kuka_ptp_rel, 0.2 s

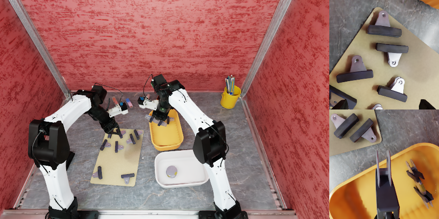R joints 30 129 129 -74 -9 -40, 414 -33 168, 17 26 -95, 95 -31 8, 6. L joints -9 116 96 -66 24 47, 386 175 115, 0 -40 -92, -84 -49 21, 69. Camera -128 -62 888, 63 0 -77, 0 -100 0

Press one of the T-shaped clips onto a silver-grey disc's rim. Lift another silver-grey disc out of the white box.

R: PTP_REL {A1 -0.38, A2 4.24, A3 7.08, A4 -2.29, A5 4.85, A6 -11.52}
R: GRIP(0.0)
L: PTP_REL {A1 1.23, A2 3.71, A3 3.56, A4 -1.52, A5 -3.10, A6 15.64}
L: GRIP(69.9)
